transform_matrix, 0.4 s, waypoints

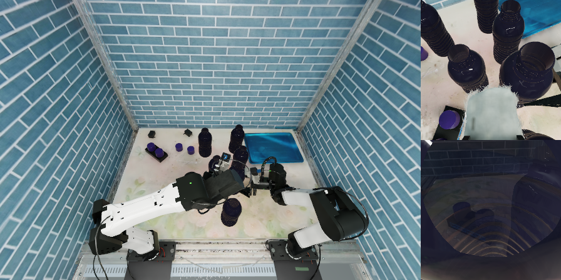R 260 -71 137, 15 98 -15, 99 -15 0, 74. L 197 19 292, 69 -26 -67, -38 -92 -4, 34. Camera -115 70 882, 65 -2 -76, -1 -100 2
right matrix: 0.019 0.989 0.145 0.260 0.154 -0.147 0.977 -0.071 0.988 0.003 -0.155 0.137; gripper: 0.074
left matrix: 0.614 -0.381 0.691 0.197 -0.282 -0.924 -0.259 0.019 0.737 -0.036 -0.675 0.292; gripper: 0.034

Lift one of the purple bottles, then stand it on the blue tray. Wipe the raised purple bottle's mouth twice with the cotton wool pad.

right matrix: 0.030 0.990 0.136 0.256 0.163 -0.140 0.977 -0.072 0.986 -0.007 -0.165 0.131; gripper: 0.034
left matrix: 0.584 -0.379 0.718 0.243 -0.241 -0.926 -0.292 0.064 0.775 -0.003 -0.632 0.282; gripper: 0.000
